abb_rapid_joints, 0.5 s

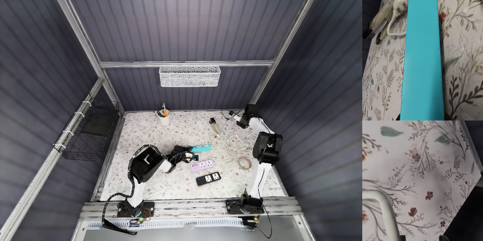R joints -12 126 101 -29 3 -66, 553 -427 93, 57 -17 -81, 62 -56 55, 29. L joints -41 118 43 50 8 61, 347 -30 33, 59 -69 -42, -63 -7 -77, 30. Camera -86 49 912, 63 -1 -78, -2 -100 -1
T_ROB_R: MoveAbsJ [-11.9,125.8,100.7,-28.9,3.0,-65.6], vmax, fine, tool0;
T_ROB_R: g_MoveTo 29.1;
T_ROB_L: MoveAbsJ [-41.0,117.7,42.5,50.3,7.5,61.3], vmax, fine, tool0;
T_ROB_L: g_MoveTo 30.0;

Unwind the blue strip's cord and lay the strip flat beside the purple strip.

T_ROB_R: MoveAbsJ [-11.4,129.4,99.3,-26.5,2.8,-65.4], vmax, fine, tool0;
T_ROB_R: g_MoveTo 29.8;
T_ROB_L: MoveAbsJ [-41.0,117.5,42.6,49.3,7.6,61.2], vmax, fine, tool0;
T_ROB_L: g_MoveTo 0.0;
